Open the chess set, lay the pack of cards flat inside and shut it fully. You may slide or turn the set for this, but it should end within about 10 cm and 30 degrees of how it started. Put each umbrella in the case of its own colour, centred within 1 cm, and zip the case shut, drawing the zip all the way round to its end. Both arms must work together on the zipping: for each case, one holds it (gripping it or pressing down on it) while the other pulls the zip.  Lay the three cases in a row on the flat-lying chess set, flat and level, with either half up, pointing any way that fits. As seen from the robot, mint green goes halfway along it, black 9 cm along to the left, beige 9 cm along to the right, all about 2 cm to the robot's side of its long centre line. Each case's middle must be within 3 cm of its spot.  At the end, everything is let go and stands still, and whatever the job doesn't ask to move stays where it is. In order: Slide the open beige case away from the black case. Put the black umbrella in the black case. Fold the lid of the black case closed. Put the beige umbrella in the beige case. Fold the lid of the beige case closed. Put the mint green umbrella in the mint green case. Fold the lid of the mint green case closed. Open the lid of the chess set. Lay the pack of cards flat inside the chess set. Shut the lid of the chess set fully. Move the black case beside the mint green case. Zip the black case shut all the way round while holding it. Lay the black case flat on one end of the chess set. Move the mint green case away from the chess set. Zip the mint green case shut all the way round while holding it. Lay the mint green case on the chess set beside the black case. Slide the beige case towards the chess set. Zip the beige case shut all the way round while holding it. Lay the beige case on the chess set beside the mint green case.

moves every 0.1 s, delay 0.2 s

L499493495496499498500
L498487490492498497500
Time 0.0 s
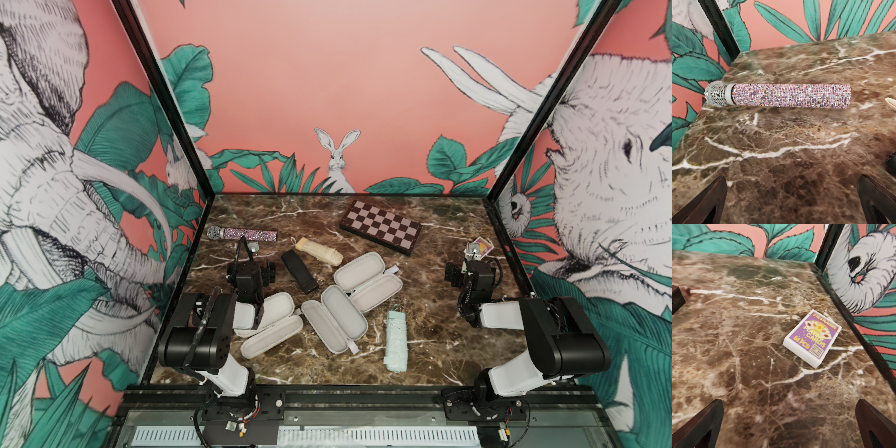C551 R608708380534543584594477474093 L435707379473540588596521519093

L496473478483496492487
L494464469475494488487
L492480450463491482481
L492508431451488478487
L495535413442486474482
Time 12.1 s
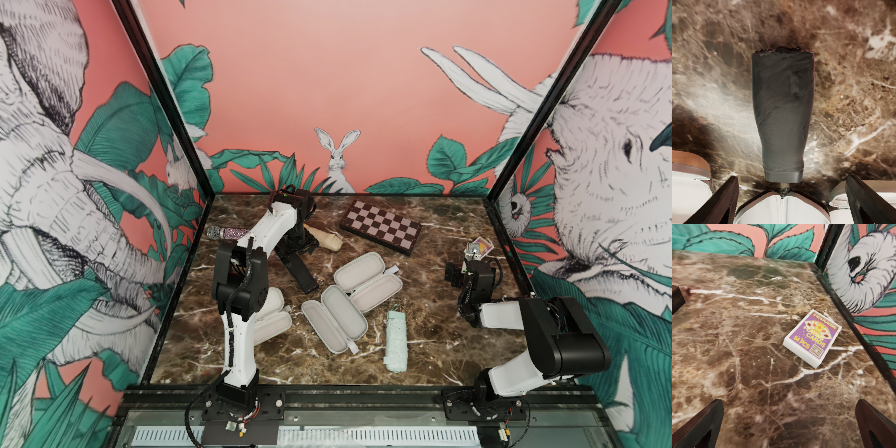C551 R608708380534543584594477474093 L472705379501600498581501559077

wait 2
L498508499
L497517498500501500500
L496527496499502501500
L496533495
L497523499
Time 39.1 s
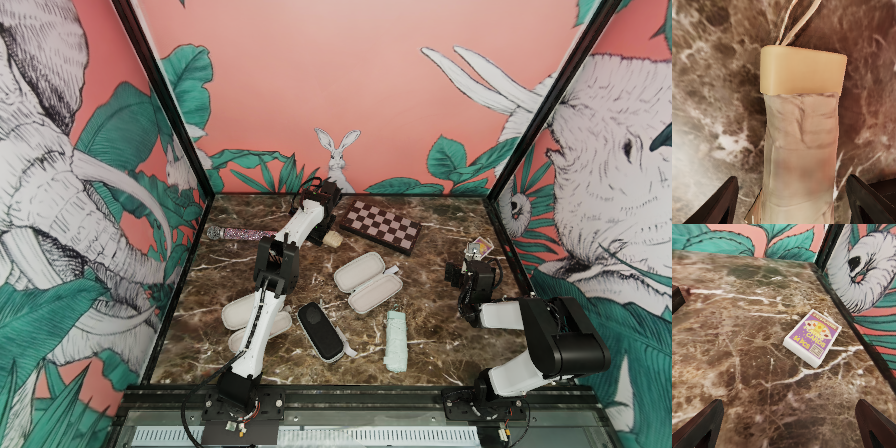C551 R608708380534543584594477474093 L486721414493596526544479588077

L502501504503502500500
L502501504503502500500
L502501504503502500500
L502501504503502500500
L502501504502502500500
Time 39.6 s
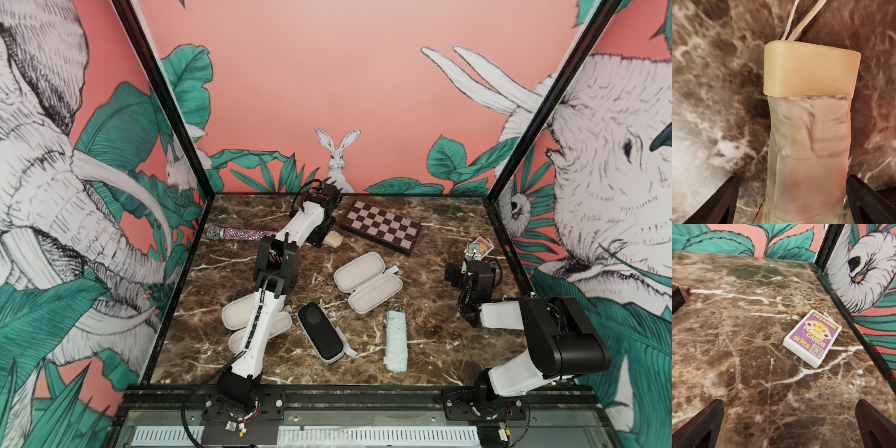C551 R608708380534543584594477474093 L486722414493596526544480588077

L502501504502502500460
L502501504502502500460
L501502503501502501460
L500502500500502501460
L500502499500502501460
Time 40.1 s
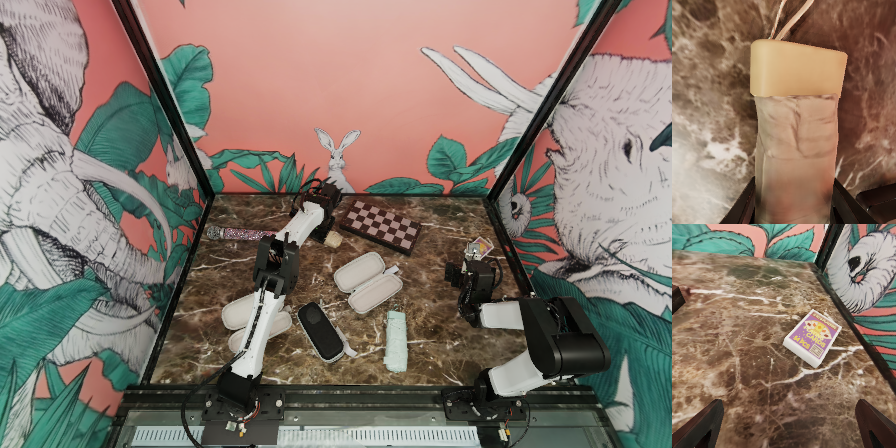C551 R608708380534543584594477474093 L487722415494596528543477587046

L500502500500502501460
L500502499
L500502499
L500502499
L500502499
L500502499
L500502499
L500502499
L500502499
L500502499
L500502499
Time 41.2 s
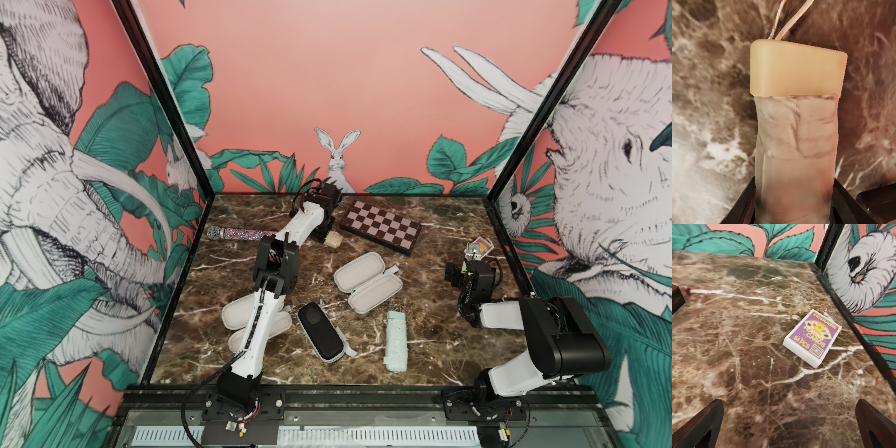C551 R608708380534543584594477474093 L487722415494596528544477587046

L500502499
L500502499
L500502499
hold
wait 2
L499491499
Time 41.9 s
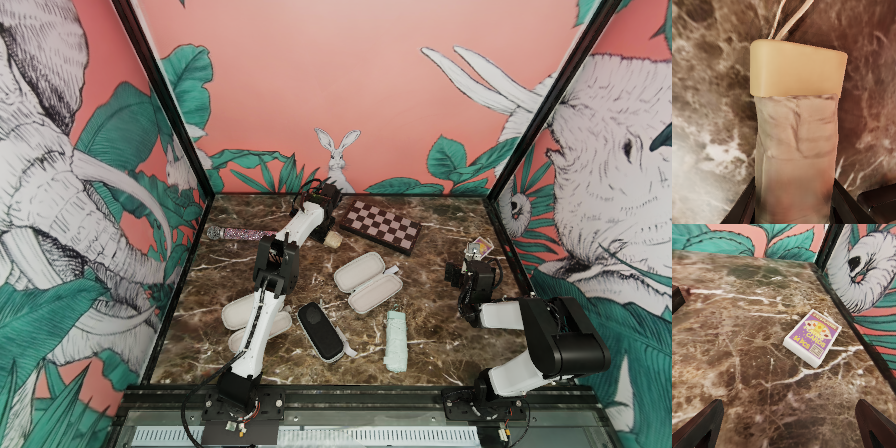C551 R608708380534543584594477474093 L487722416494596528545477587046

L499480498
L499459499503500500490
L500439501507500498490
L498423500512502497490
L495407498515503496490
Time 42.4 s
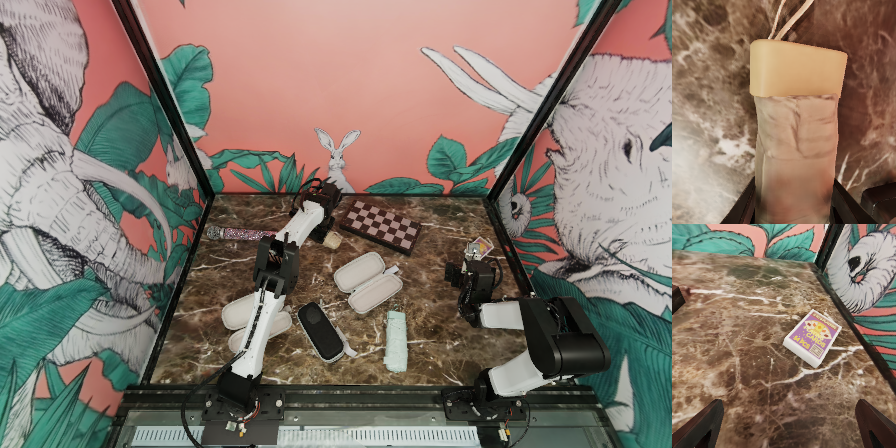C551 R608708380534543584594477474093 L486720413493597525546481587046

L486407481512518500490
L478415468507532505490
L470438453502543508490
L468456449499549509490
L470469445498552508490
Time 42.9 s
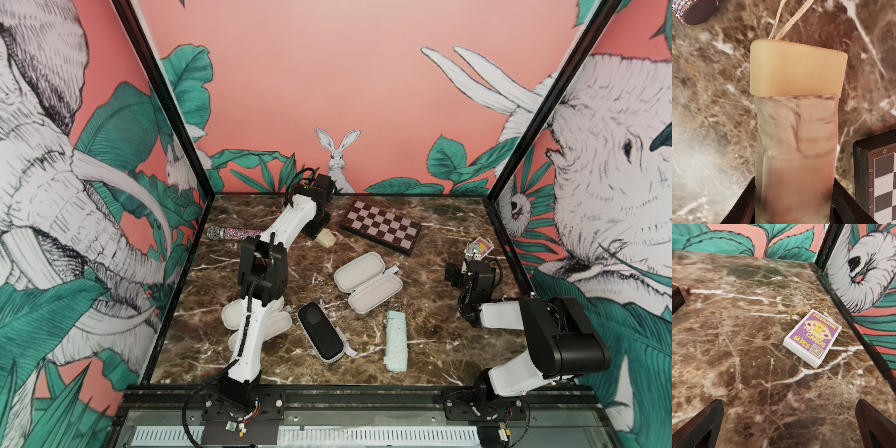C551 R608708380534543584594477474093 L479701402494596527566484573046

L474470446499555506490
L478469445501557503490
L479468445502558501490
L480472443503558500490
L481477441504559499490
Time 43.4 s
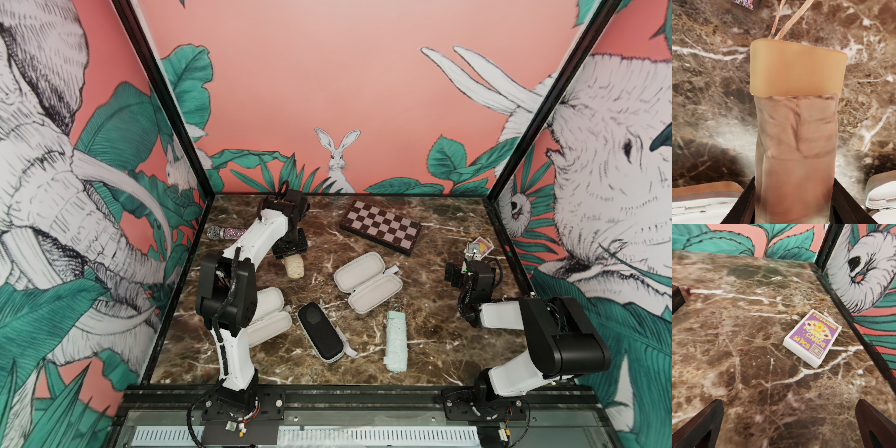C551 R608708380534543584594477474093 L464699375497599514598501520046

L482481437504559498490
L483483436504560496490
L485485436505560495490
L487489435505560494490
L493493444506553494490
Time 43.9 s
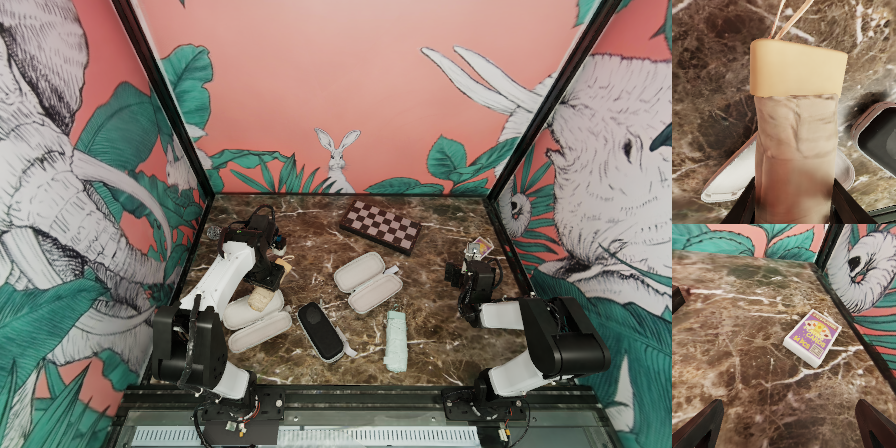C551 R608708380534543584594477474093 L452698348504599510589501454046

L497496452506546493490
L503495471506534493490
L507493484506524493490
L510490495506515493490
L510489500505508493490
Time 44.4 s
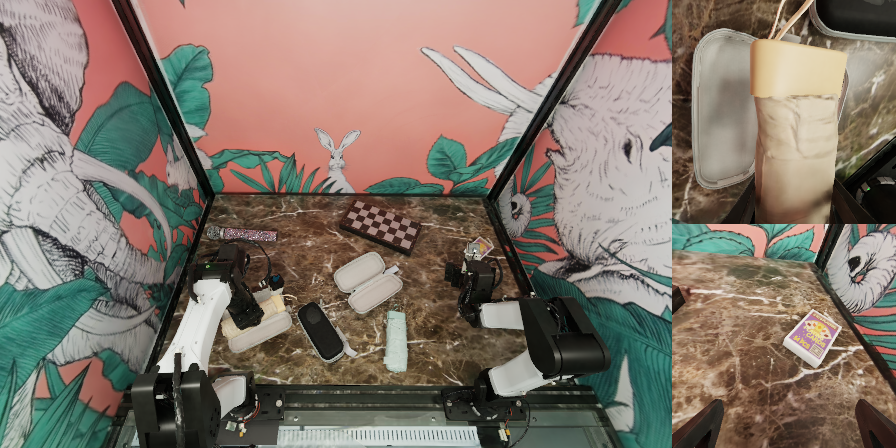C551 R608708380534543584594477474093 L447700329510599506556499417046

L510488502505504493490
L510488502505502493490
L510488502505501493490
L510488502504500494490
L510488502504499494490
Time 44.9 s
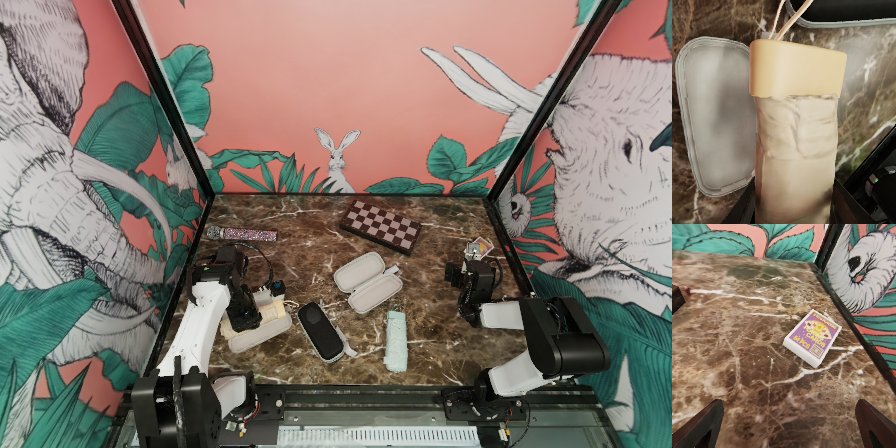C551 R608708380534543584594477474093 L447700328511599506549500413046

L510488502504499494490
L509488502504499494490
L509488502504499494490
L509488502505499494490
L510488503505499494490
L510488503505499494490
L510488503505499494490
L509488503505499494490
L509488503505499494490
L508489503504499494490
L508491502503499495490
L507491502503499495490
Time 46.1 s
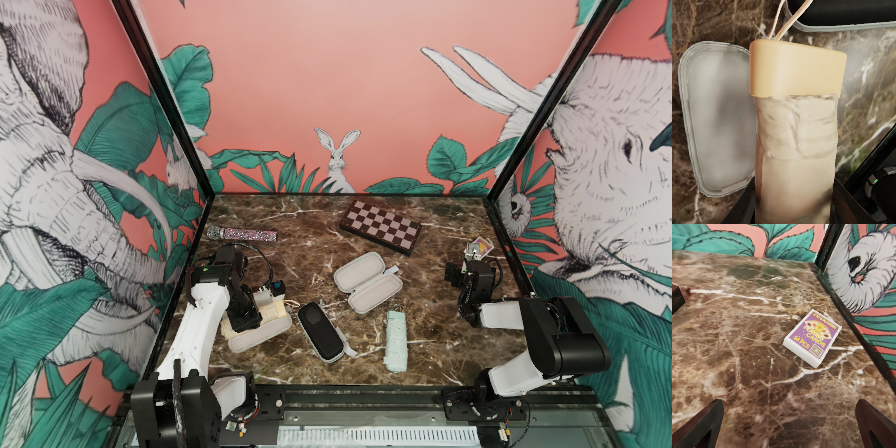C551 R608708380534543584594477474093 L448699328513599507549500413046

L507491503503499496490
L507491503503499496490
L507491503503499496490
L506491503503499496490
L506491503503499496490
L505491503503499496490
L505491503503499496490
L505491503503499497490
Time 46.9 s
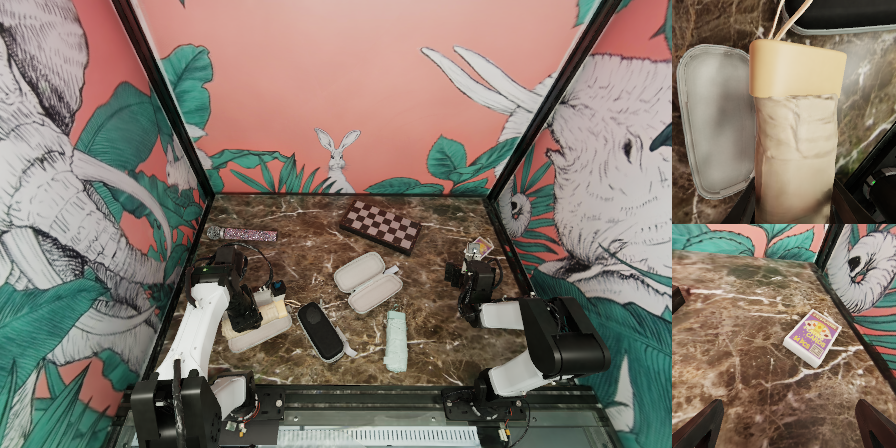C551 R608708380534543584594477474093 L448699328514599507549499413046

L505491503503499497490
L504491504503499497490
L503502505504500497490
L502512507504501497490
L502524508504501496490
L502528509504502496490
L502523511505502497490
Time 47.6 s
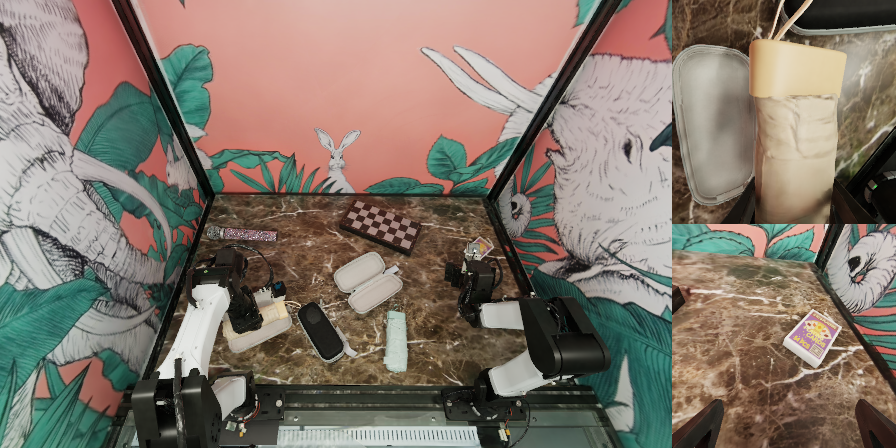C551 R608708380534543584594477474093 L448703327515599506549498413046

L503519511505502497490
L504514510506501497490
L504513508505501497490
L504511507504500497490
L504506507504500497490
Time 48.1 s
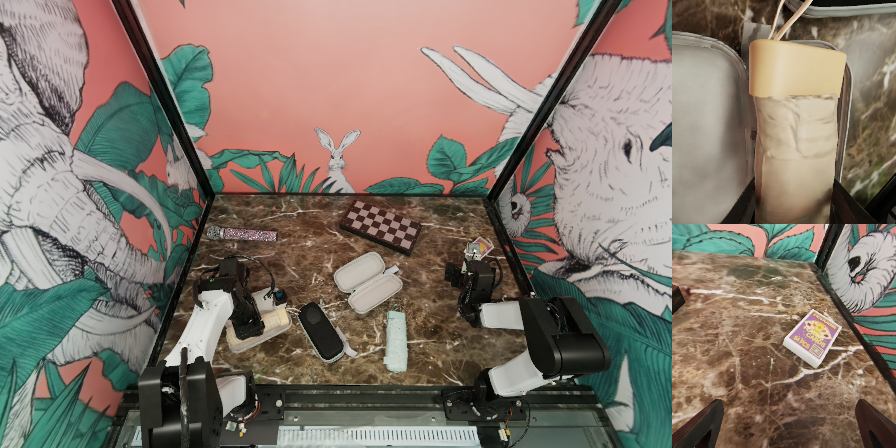C551 R608708380534543584594477474093 L448713327515599507547499412046

L504505506503500497490
L505505505503500497490
L505507504502500497490
L505508503502500497490
L505506503502500497490
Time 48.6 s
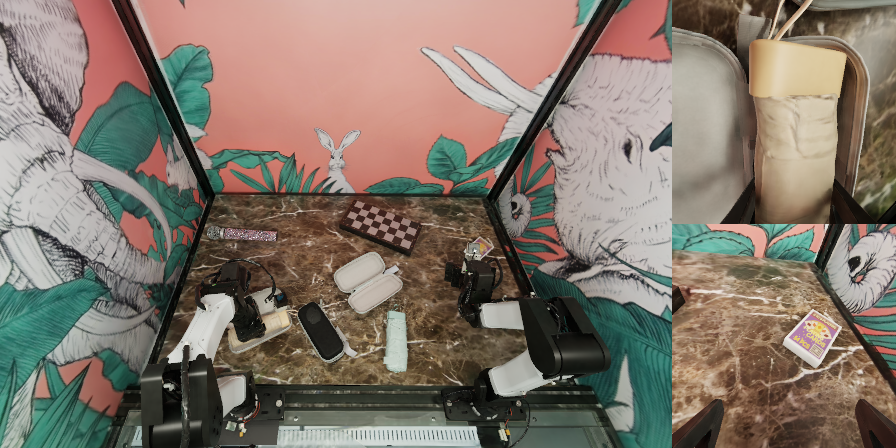C551 R608708380534543584594477474093 L448716328515598508547500412046

L504503504502500497490
L504500505502500497490
L504499505502500497490
L504498504502500497490
L505498504502500497490
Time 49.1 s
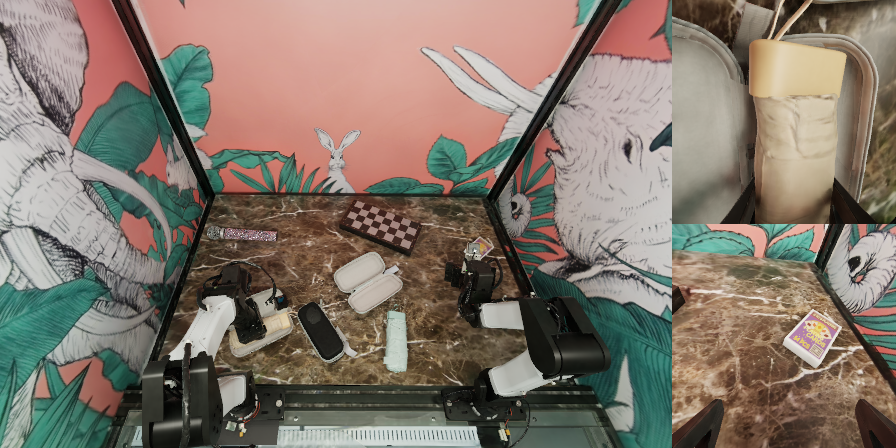C551 R608708380534543584594477474093 L448718328516598508547500412046

L504499503
L504499503
L503499502
L503499502
L503499502
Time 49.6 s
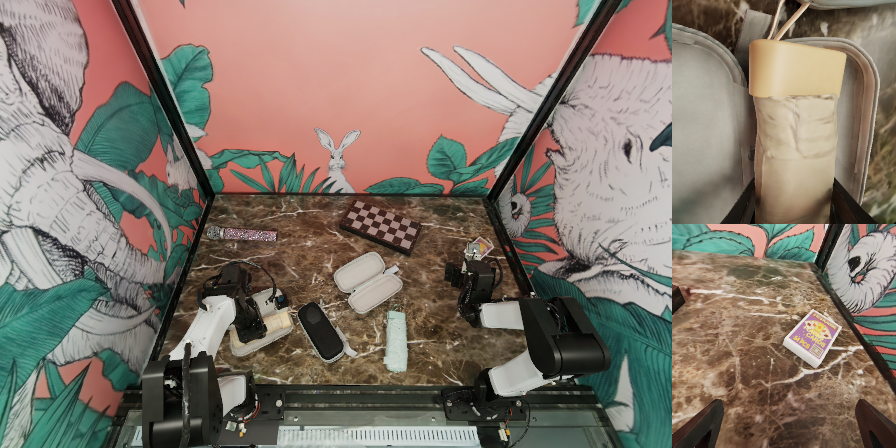C551 R608708380534543584594477474093 L449718328517598509547500412046

L503499501
L503499502
L503499502
L503499501
L503499502
L503499501
L503499501
L503499501
L503499502
L503499501
L503499501
L502499501
L502499501
L502499501
L502499501
L503505498
L504511495500500500490
L504515492
L503515493
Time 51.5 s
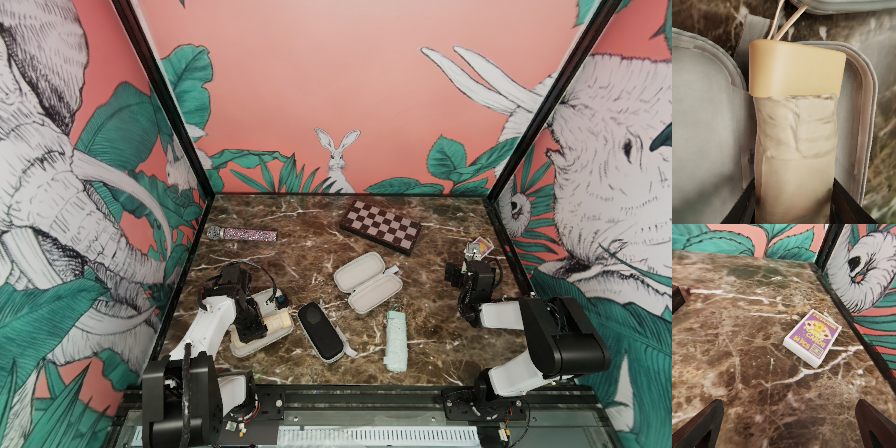C551 R608708380534543584594477474093 L450719327518598509547500412046

L502512495
L502510494
L502510493496500501514
L502510493496500501508
L502510493496500501507
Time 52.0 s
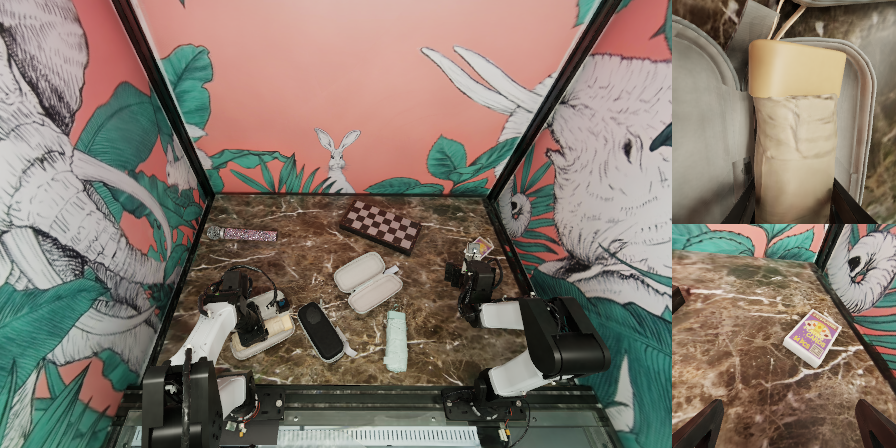C551 R608708380534543584594477474093 L450720327518598512547502412047

L500509493496499501500
L500508493496499501500
L500507492496499501500
L500507492496499501500
L500507492496499501500
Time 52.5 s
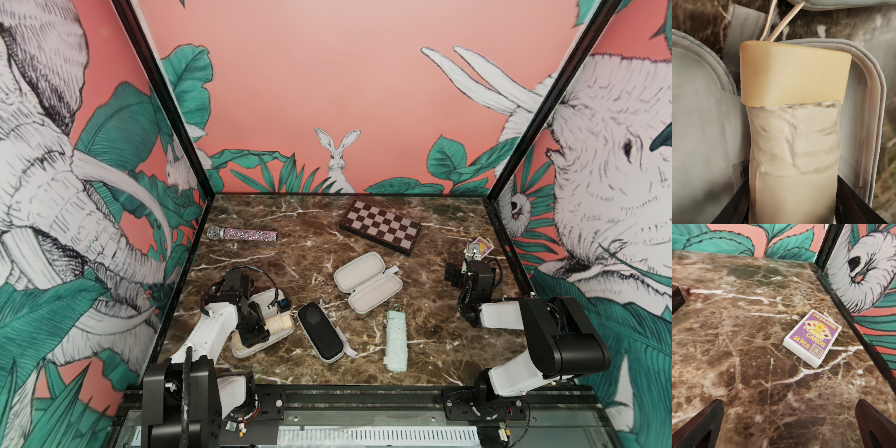C551 R608708380534543584594477474093 L450721328518598513546503411054

L500507492496499501500
L500499492496499501500
L500490492496499501500
L500478492496499501500
L499466493496499501500
L499454494497499501500
L499447492496499501500
L499453489495499501500
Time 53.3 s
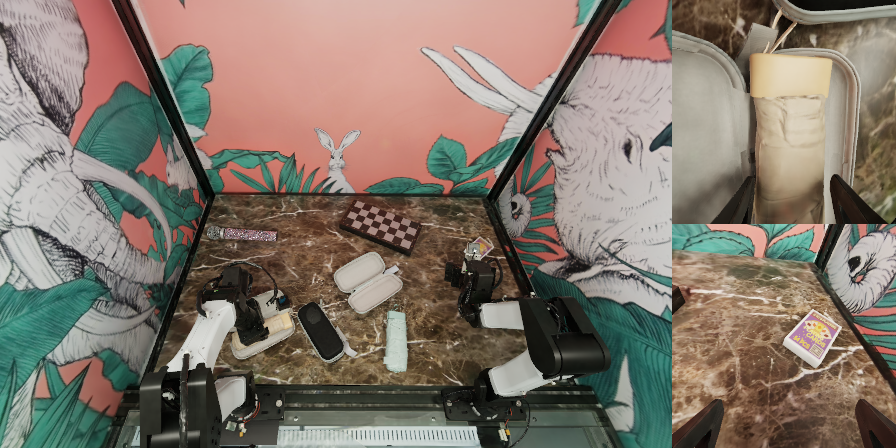C551 R608708380534543584594477474093 L450713328518598513546503411054

L499461487495499501500
L499476485494499501500
L499484487494499501500
L499491491496499501500
L499494494497499501500
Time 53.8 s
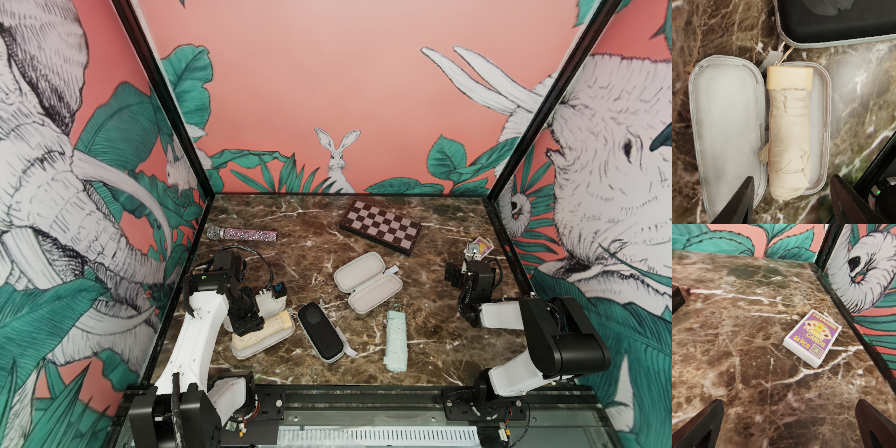C551 R608708380534543584594477474093 L450698327518598511546502411054

L499496496
L498496498
L498496499
L498496500
L499496500
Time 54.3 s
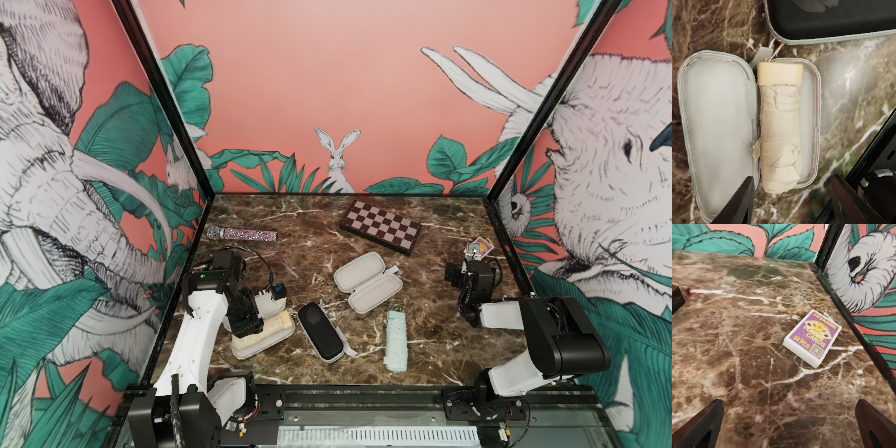C551 R608708380534543584594477474093 L450698326518598509546500411054

L498496500
L498496500
L498496500
L499496500
L499496500
L498497500
L498498499
L499498499
L499498500
L498498500
L498498500
L498498500
L498498500
L499498500
L499498500
L498499500
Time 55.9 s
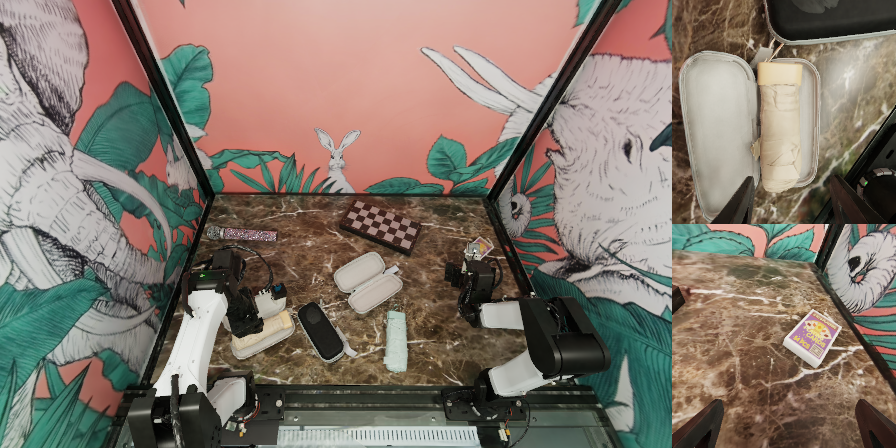C551 R608708380534543584594477474093 L450697326518598509546500411054

hold
hold
L499507499502499502511
L500515499505500504511
L500523499508500505518
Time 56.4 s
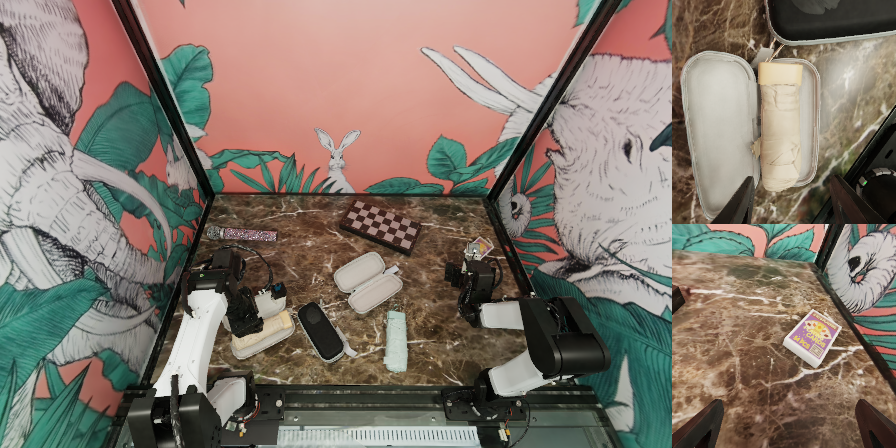C551 R608708380534543584594477474093 L450697326518598509547500412058

L500527499509501506513
L498527503510500506519
L498527506511500506513
L497527507509499505508
L497526508507499504500
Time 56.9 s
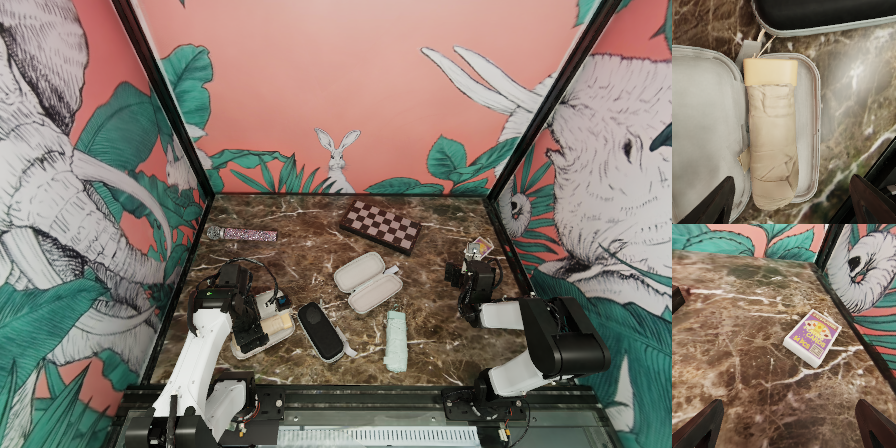C551 R608708380534543584594477474093 L452706323514598516544509411088

L497518509506498503500
L497517508505499502500
L498516507504499502500
L498517505503499502500
L498515504
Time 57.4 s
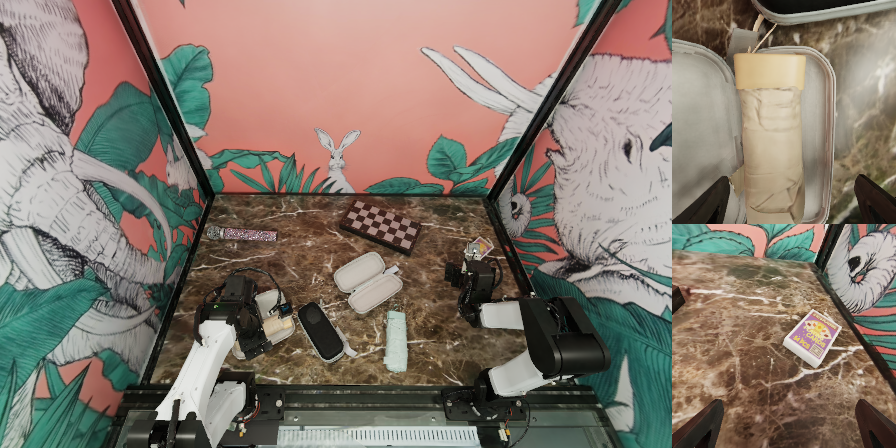C551 R608708380534543584594477474093 L451714324512597521544514411089

L498514504
L498513503
L498513502
L498514502
L498512501
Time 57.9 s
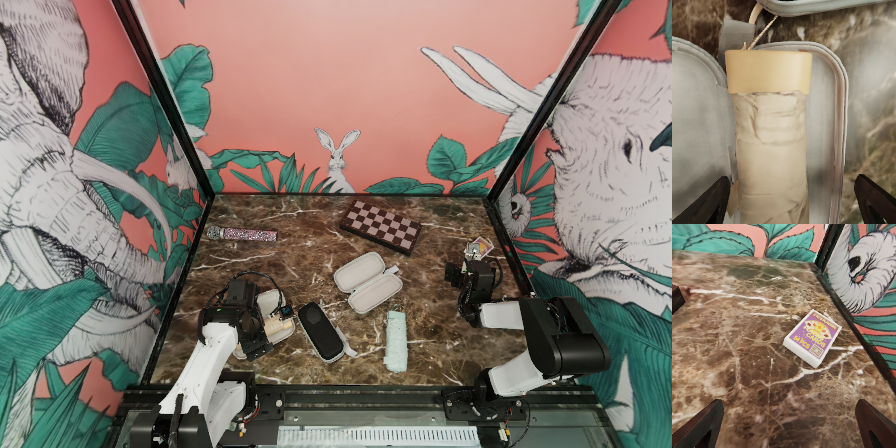C551 R608708380534543584594477474093 L451718324511597522545515412089

L498509502
L498506502
L498505501
L498505500
L498505499
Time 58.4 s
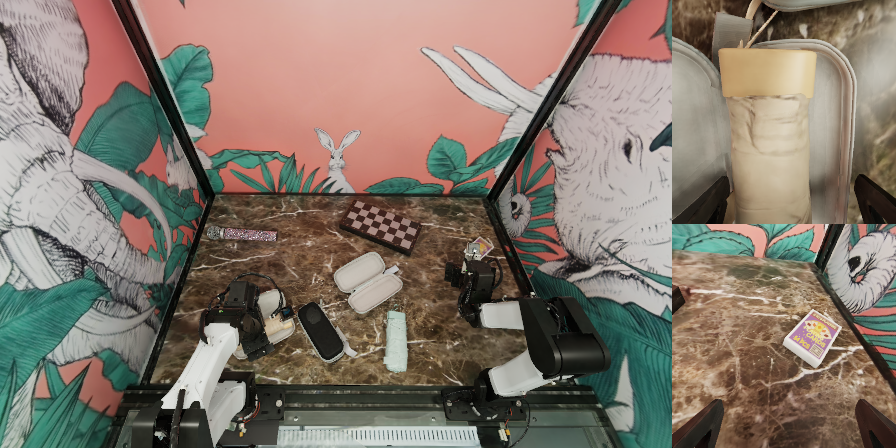C551 R608708380534543584594477474093 L451719325511597523545516412089

L498505499
L498505499
L498505499
L498505499
L498504499
L499503500
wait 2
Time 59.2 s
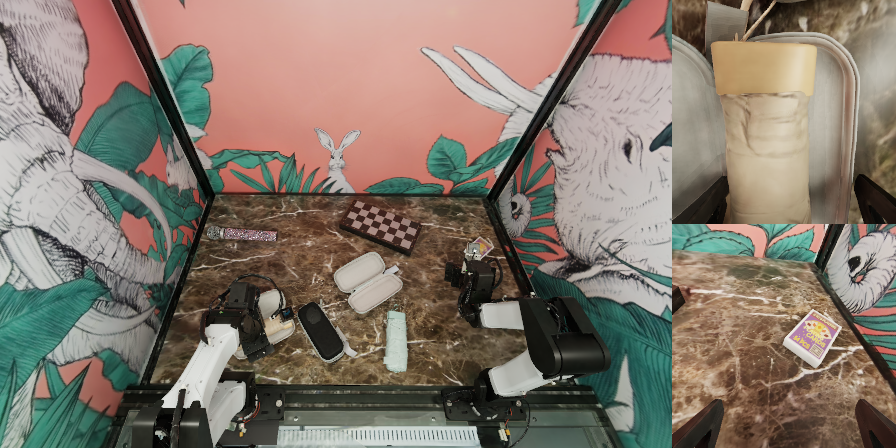C551 R608708380534543584594477474093 L451721324510597523545516412089

hold
hold
L500500500500500500475
L500500500500500500475
L500500500500500500486
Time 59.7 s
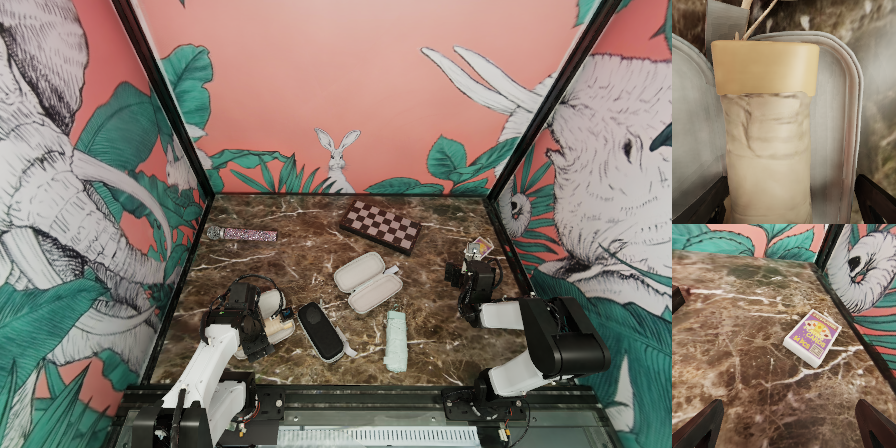C551 R608708380534543584594477474093 L451721324510597523545516412079

hold
hold
hold
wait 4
L500499501500500500510
L500499501500500500510
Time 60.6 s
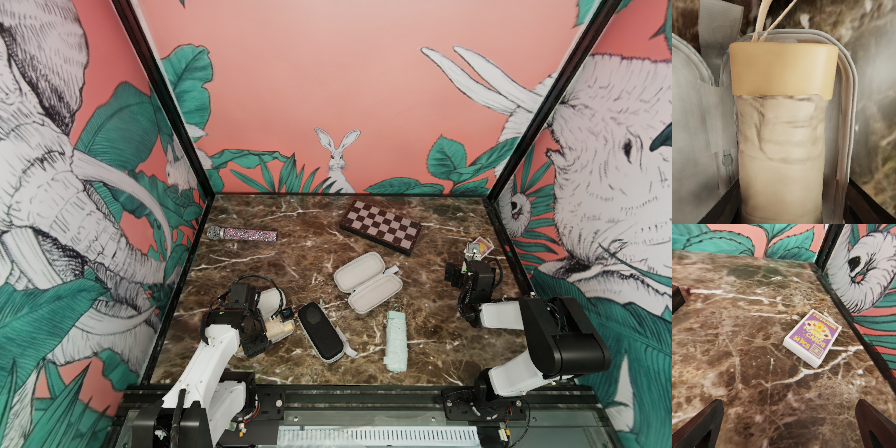C551 R608708380534543584594477474093 L451721324510597523545516412067

L500499501500500500507
hold
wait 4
L500488501
L500477501
L500462501498501499500
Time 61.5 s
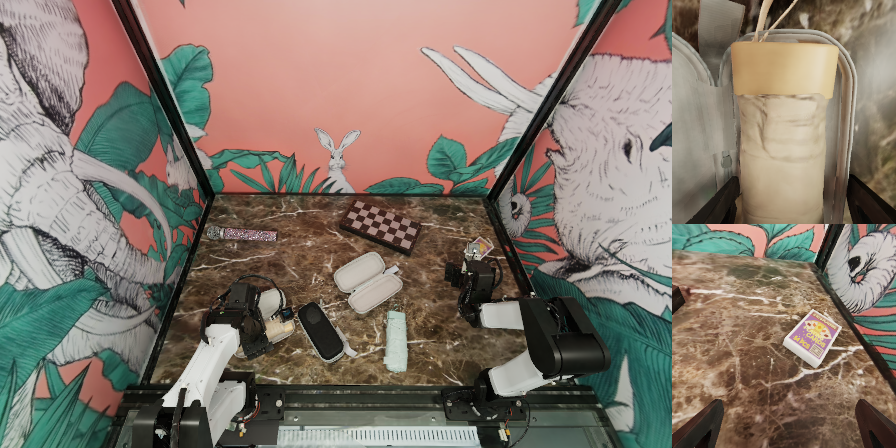C551 R608708380534543584594477474093 L451720325510597523545516412075

L499453499495501498500
L499451496488502495500
L500454491483504493500
L501469487483504493500
L504483483485505494500
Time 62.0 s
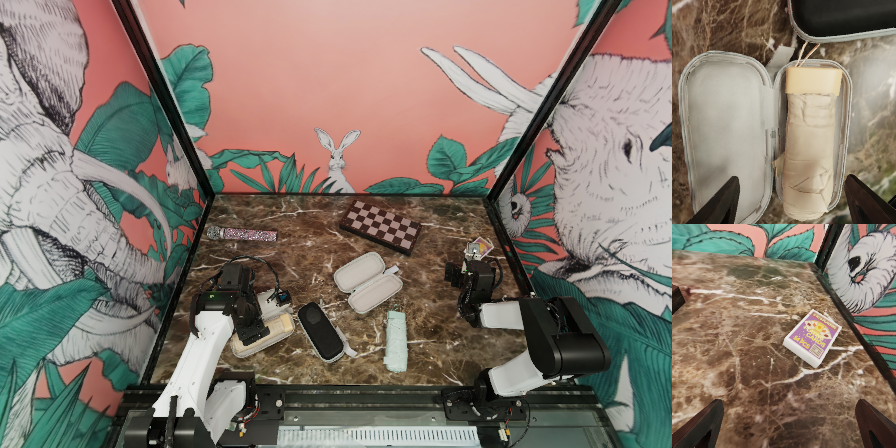C551 R608708380534543584594477474093 L450701330511597522546515412075

L505493481489504495500
L505497485493503496500
L504498490496502497500
L503499492497502497500
L503498494498502497500
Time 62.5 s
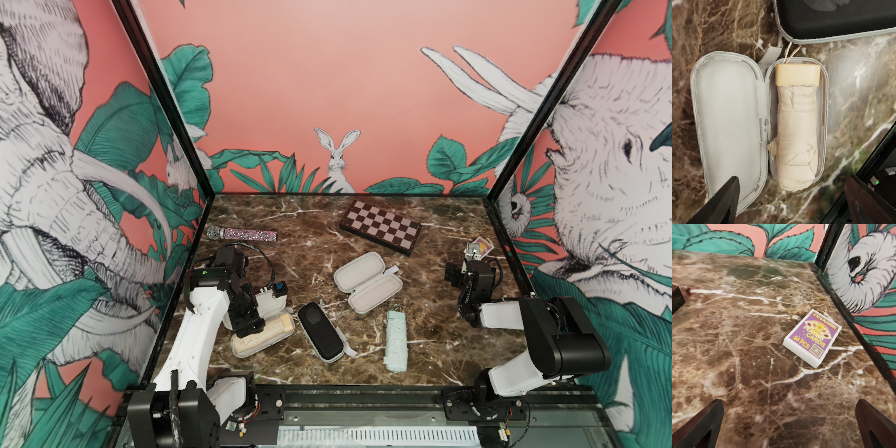C551 R608708380534543584594477474093 L450697328515598510544503410075

L503498495498502497500
L503498496499501497500
L503498496499501497500
L503498496
L503498496
L503498496
L503498496
L502498497
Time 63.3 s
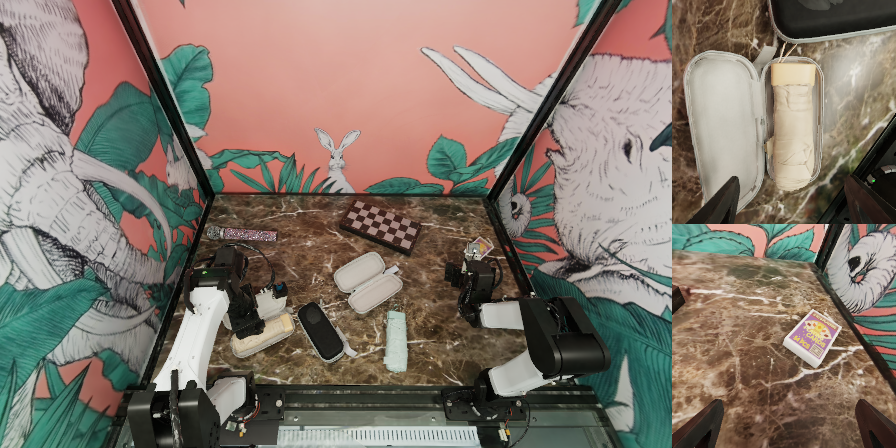C551 R608708380534543584594477474093 L450697327516598509544502410075

L501499498
hold
hold
hold
hold
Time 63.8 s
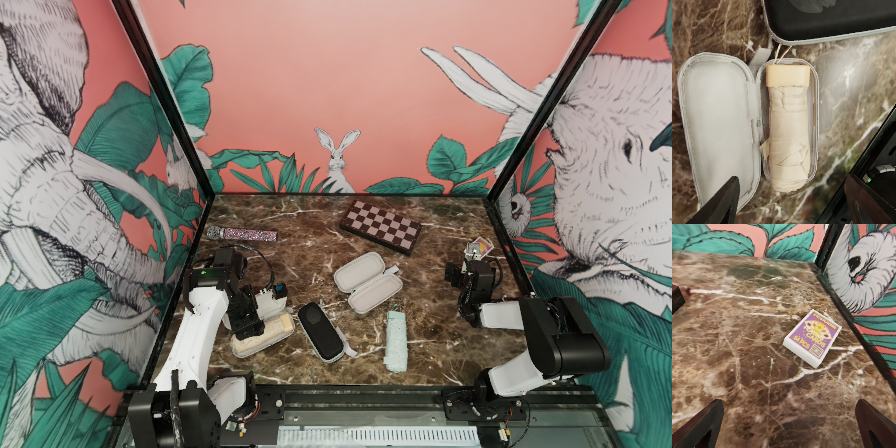C551 R608708380534543584594477474093 L450697326517598508543500410075

L497497508498500501476
L493495516497500503476
L485494535493501505460
L478495548490501508463
L470502558487502510468
